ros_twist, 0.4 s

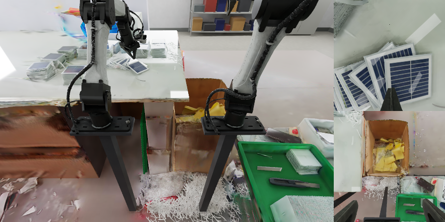R 272 -271 1104, 47 0 -88, 1 -100 1, 92. L 498 191 849, 23 -13 -96, -69 -72 -7, 0. Camera -413 4 1205, 77 0 -64, 0 -100 0

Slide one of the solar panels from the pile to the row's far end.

right_twist: {linear: {x: 0.000, y: 0.000, z: 0.000}, angular: {x: 0.00, y: 0.00, z: 0.00}}
right_gripper: {position: 0.093}
left_twist: {linear: {x: 0.010, y: -0.003, z: -0.031}, angular: {x: 0.00, y: -0.01, z: 0.00}}
left_gripper: {position: 0.000}
